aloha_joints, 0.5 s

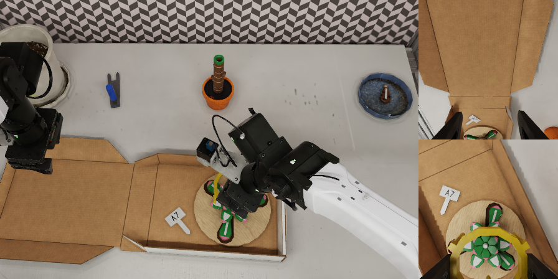R joints 40 90 69 -43 -8 -20, 272 -47 125, 22 38 -90, 88 -48 1, 75. L joints 0 99 96 -87 0 -87, 312 307 176, -2 0 -100, 100 -6 -2, 60. Camera -1 -5 851, 46 1 -89, 1 -100 0
[0.006, 1.736, 1.677, -1.515, -0.006, -1.515, 0.65, 0.694, 1.578, 1.203, -0.759, -0.143, -0.353, 0.80]

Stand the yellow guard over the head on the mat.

[0.006, 1.736, 1.677, -1.515, -0.006, -1.515, 0.64, 0.693, 1.587, 1.143, -0.724, -0.148, -0.364, 0.64]
